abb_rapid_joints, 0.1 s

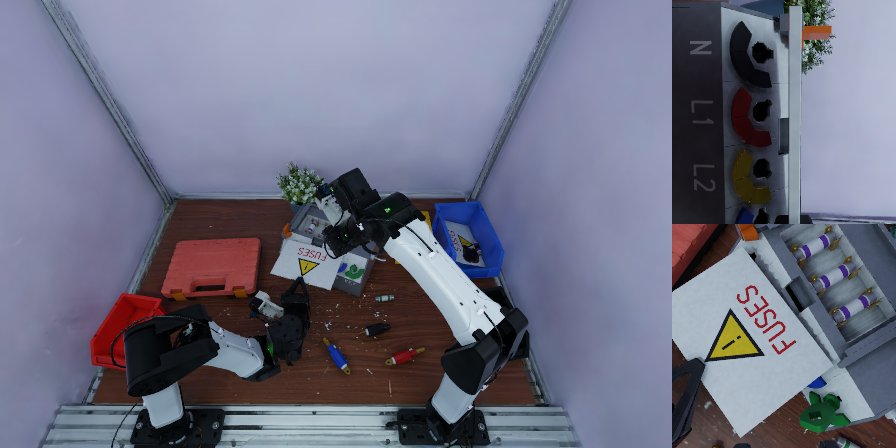R joints 36 97 110 -69 0 0, 330 -64 291, 45 33 -83, 59 -81 0, 31. L joints -63 106 34 66 -60 -95, 303 34 140, 100 -5 -5, 5 -1 100, 4. Camera -117 -69 877, 64 1 -77, 0 -100 -1
T_ROB_R: MoveAbsJ [36.4,97.0,110.3,-69.0,0.2,0.0], vmax, fine, tool0;
T_ROB_R: g_MoveTo 31.4;
T_ROB_L: MoveAbsJ [-62.8,106.0,33.6,66.1,-59.7,-94.5], vmax, fine, tool0;
T_ROB_L: g_MoveTo 3.9;

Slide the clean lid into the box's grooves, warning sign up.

T_ROB_R: g_MoveTo 32.2;
T_ROB_L: MoveAbsJ [-63.0,104.9,33.2,67.3,-61.9,-94.5], vmax, fine, tool0;
T_ROB_L: g_MoveTo 0.0;
